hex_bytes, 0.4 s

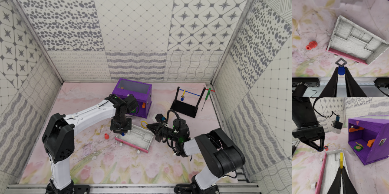R 22 762 413, -86 22 46, 49 11 86, 4. L -117 773 383, 1 100 -4, 100 -1 3, 17. Camera 884, 0 78 63, 100 -1 0

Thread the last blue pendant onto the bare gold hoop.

7207BCA319A58AD7D8FFF8177BC7D27FA7F47DDDDA
